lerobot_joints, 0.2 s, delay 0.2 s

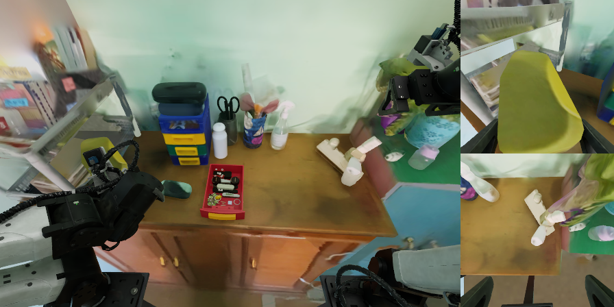R joints -14 77 98 -83 -5 -11, 276 -362 319, 47 -2 -88, -3 -100 0, 94. L joints -49 46 18 -27 -76 -52, 220 307 166, 82 53 -20, 54 -84 -3, 82. Camera -90 1 564, 70 2 -72, 2 -100 -1
{"right_j1.pos": -13.6, "right_j2.pos": 76.8, "right_j3.pos": 97.6, "right_j4.pos": -82.9, "right_j5.pos": -5.4, "right_j6.pos": -10.9, "right_grip.pos": 100, "left_j1.pos": -48.8, "left_j2.pos": 46.0, "left_j3.pos": 18.3, "left_j4.pos": -27.3, "left_j5.pos": -75.7, "left_j6.pos": -52.4, "left_grip.pos": 87}

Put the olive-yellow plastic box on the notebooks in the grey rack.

{"right_j1.pos": -13.6, "right_j2.pos": 76.8, "right_j3.pos": 97.6, "right_j4.pos": -82.9, "right_j5.pos": -5.4, "right_j6.pos": -10.9, "right_grip.pos": 100, "left_j1.pos": -30.1, "left_j2.pos": 52.9, "left_j3.pos": 22.6, "left_j4.pos": -12.7, "left_j5.pos": -69.5, "left_j6.pos": -41.0, "left_grip.pos": 44}
